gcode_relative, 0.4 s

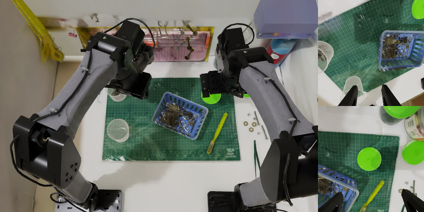R 331 -169 117, 19 4 -98, 10 -100 -2, 92. L 301 74 148, -1 -22 -97, -37 -90 21, 37. Camera -7 -6 861, 35 3 -94, 2 -100 -3

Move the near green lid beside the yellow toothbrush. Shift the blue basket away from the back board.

T1 G91 G1 X4.9 Y3.4 Z-26.9 A-0.4 B0.7 C0.2 S92.0
T2 G91 G1 X-0.6 Y-15.7 Z-28.7 A-0.5 B1.0 C-1.2 S36.3
